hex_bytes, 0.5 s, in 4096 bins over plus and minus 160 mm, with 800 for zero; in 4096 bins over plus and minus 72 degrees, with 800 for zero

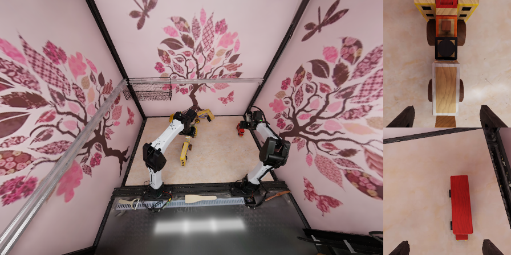R 467 715 622, 0 77 63, 99 7 -9, 71. L -26 656 485, 7 95 29, 98 -1 -21, 64. Camera 871, 0 77 64, 100 0 0

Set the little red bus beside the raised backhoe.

73787B9A07F87E77F538E8028077F18028018004F1
